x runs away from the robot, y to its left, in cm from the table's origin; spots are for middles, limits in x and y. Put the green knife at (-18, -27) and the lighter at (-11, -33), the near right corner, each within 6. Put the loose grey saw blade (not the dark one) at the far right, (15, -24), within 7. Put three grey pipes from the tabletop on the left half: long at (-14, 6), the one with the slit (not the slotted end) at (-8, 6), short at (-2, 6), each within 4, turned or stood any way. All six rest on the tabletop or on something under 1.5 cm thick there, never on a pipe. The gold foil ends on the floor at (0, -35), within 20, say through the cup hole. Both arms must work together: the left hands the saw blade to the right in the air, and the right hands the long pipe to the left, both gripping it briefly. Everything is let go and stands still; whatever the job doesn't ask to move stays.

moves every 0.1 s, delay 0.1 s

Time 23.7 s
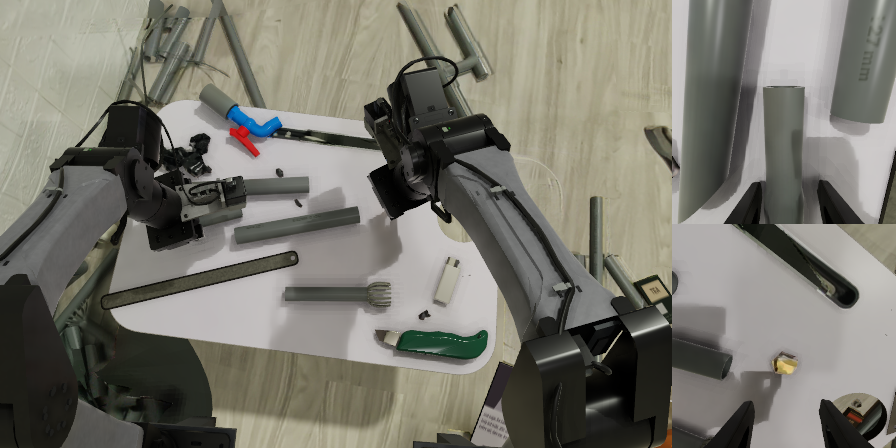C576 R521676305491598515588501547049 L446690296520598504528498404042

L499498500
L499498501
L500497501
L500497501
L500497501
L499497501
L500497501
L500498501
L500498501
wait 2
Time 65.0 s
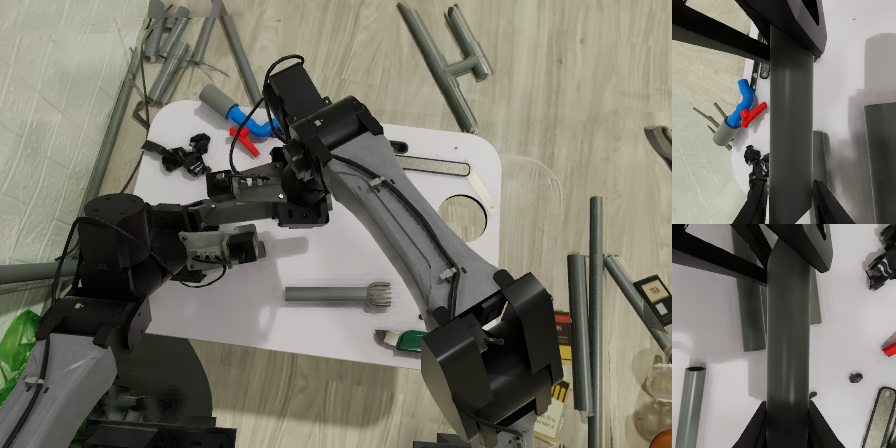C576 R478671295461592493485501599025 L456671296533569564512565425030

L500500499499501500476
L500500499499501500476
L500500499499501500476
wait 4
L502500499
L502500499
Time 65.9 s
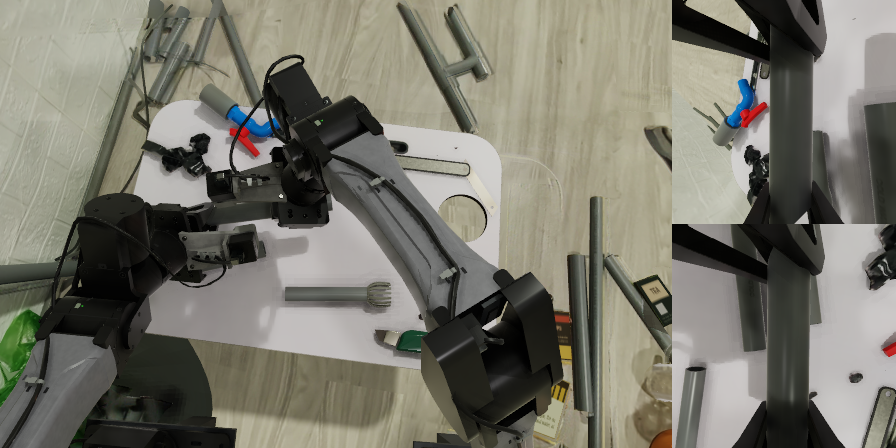C576 R478671295461592493486502599025 L456671296533569564512565425025

hold
hold
hold
R500500500500500500531
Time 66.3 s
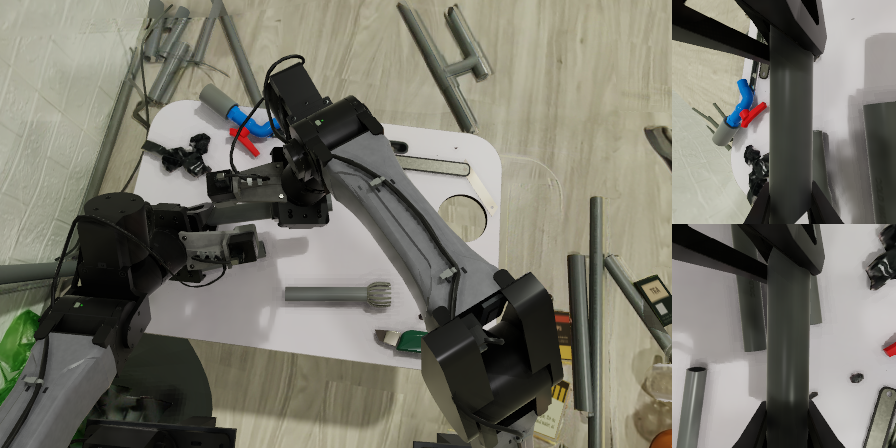C576 R478671295461592493486502599025 L456671296533570564512564424025

R500500500500500500531
R500500500500500500526
L500498503
L499497504
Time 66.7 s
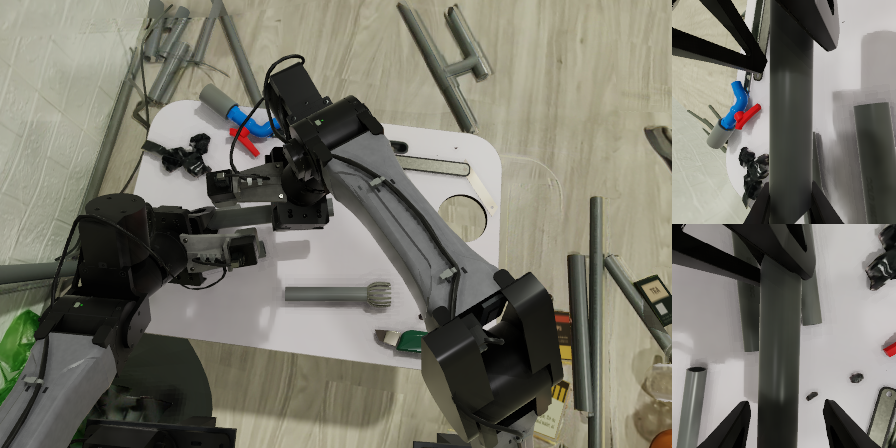C576 R478671295461592493486502599054 L457672295534571562511563423025

L499497504
R505490501 L499497504
R510480501 L499497504
R526469503500502500500 L489497502
R544462500498505499500 L479497501
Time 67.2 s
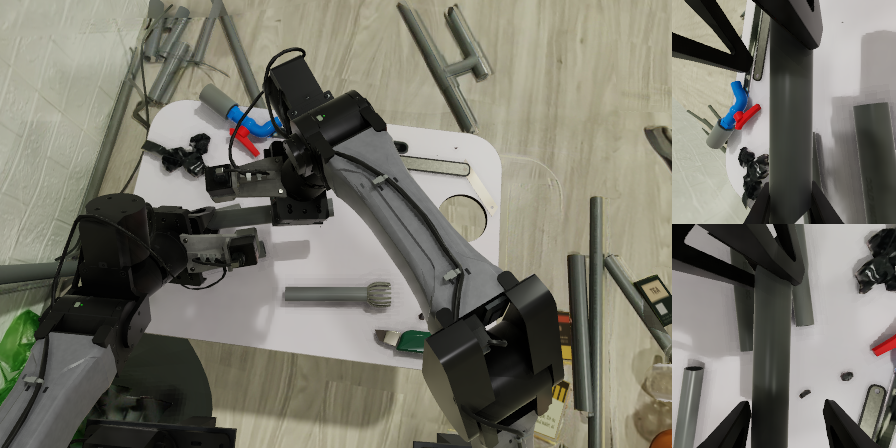C576 R479668297460591495486500599054 L457672295534571562511562423025

R564469498498510499500 L468497493499499500490
R575470497499514500500 L465498485494500499490
R580478493500516500500 L474499475488501498490
R579488493499516500500 L484498470485502497490
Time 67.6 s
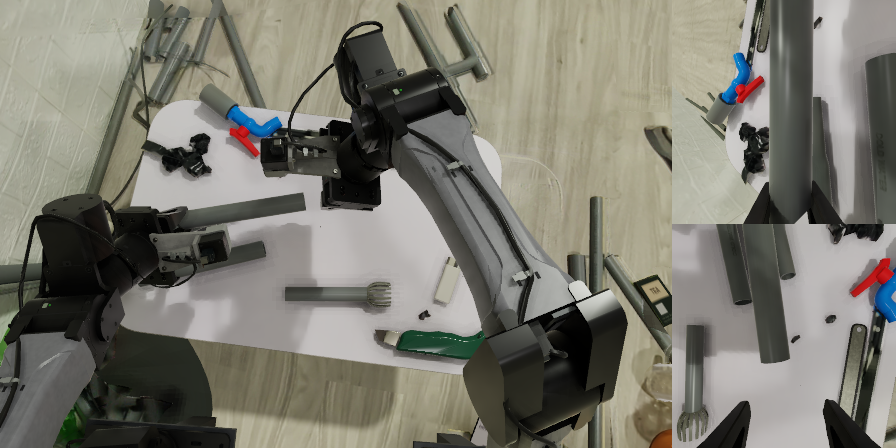C576 R498662301460592499499500600054 L445672294531572562515561422025

R576496493499516500500 L493500463481503496490
R574499496500516501500 L495502458478502495490
R573497498501516501500 L496503454475500494490
R572495500503516501500 L497504452473499493490
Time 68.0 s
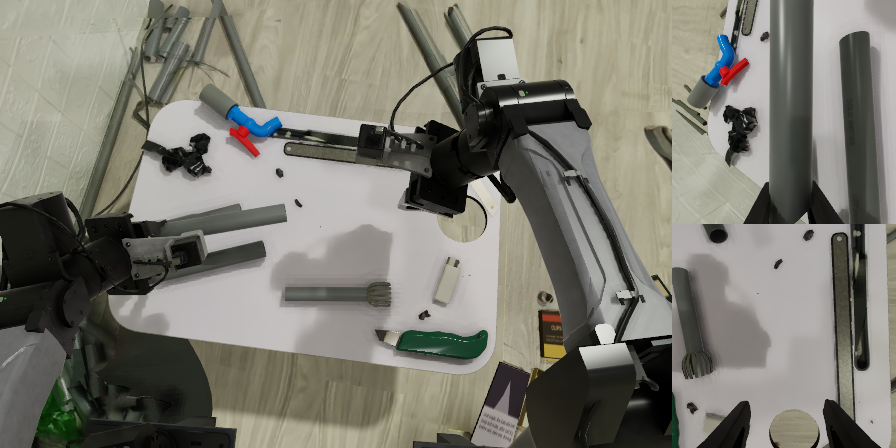C576 R525662301462592504521504598055 L440671288532579552517549415025

R571494501503516501500 L498506448470499492490
R570495499503516501500 L498507445467499491490
R563495498502514501495 L497516437462498490490
R556496498502512501495 L497522430458498488490
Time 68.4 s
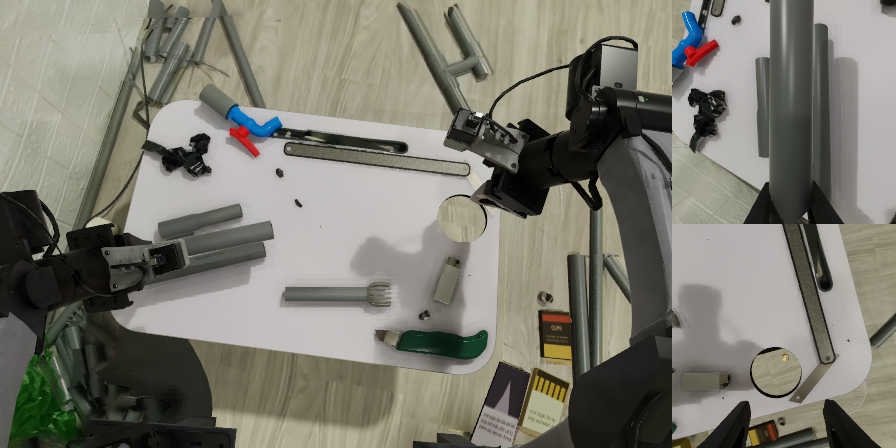C576 R551662304464592514541502591054 L436670280534587535522529407025

R543496499501509501500 L500535438465499490490
R535497500501507502500 L504542450473500492490
R518500499499504502500 L506538463483502495490
R504503495497501503500 L506534471488501497490
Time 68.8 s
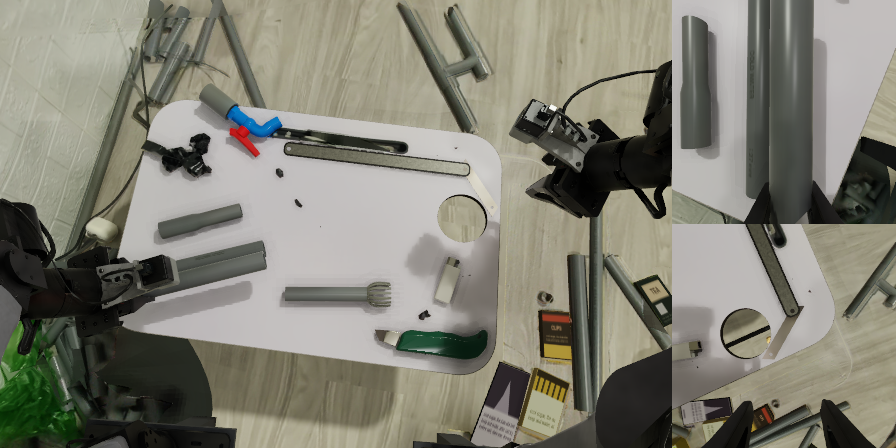C576 R568661305467592522552498585050 L434680268541590512526501403025

R496502494497500503500 L502524480493501499490
R495501494498499503500 L502519484494501500490
R495500494498499502500 L502515484494501500490
R495501494498499502500 L503513482493501500490
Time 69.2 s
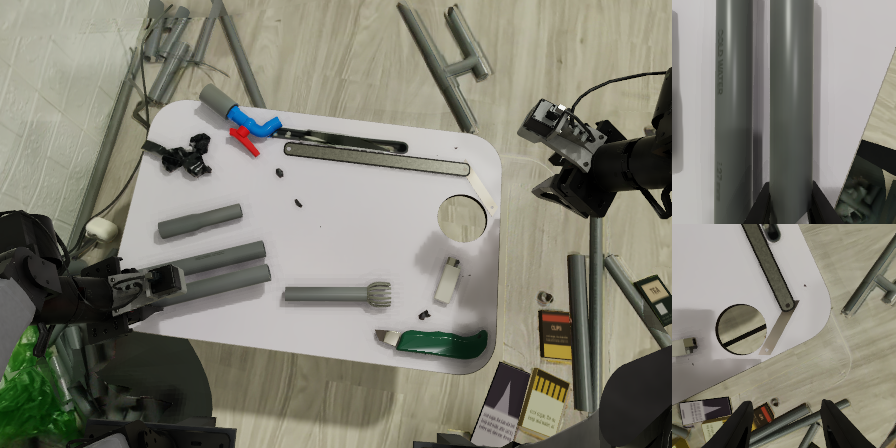C576 R570661305467592522553498585050 L435687267542590509525498403025

R495501494497500502500 L503510481493501499490
R496501495497500502500 L504508480492500499490
R497501496 L505508479491500499490
R498501497 L505507478491500499490
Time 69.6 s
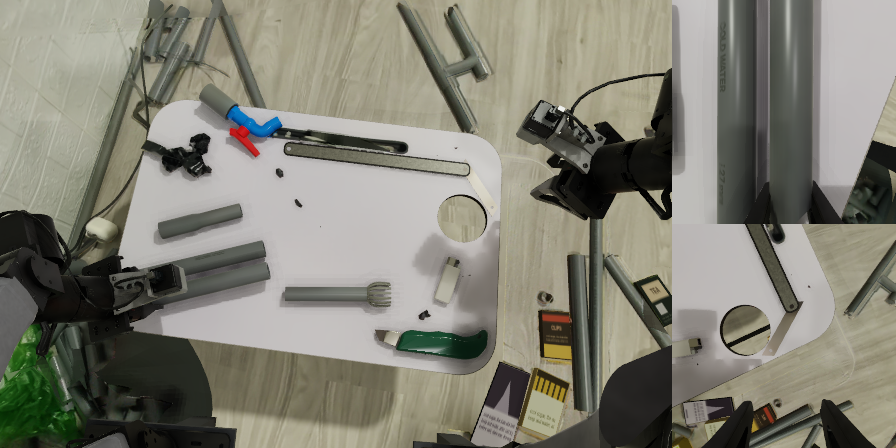C576 R569661304466592521553500585050 L434688268541590511525500403025

L505507478491500498520
L504505480492500498520
L504502485494500498518
L503501488495500499500
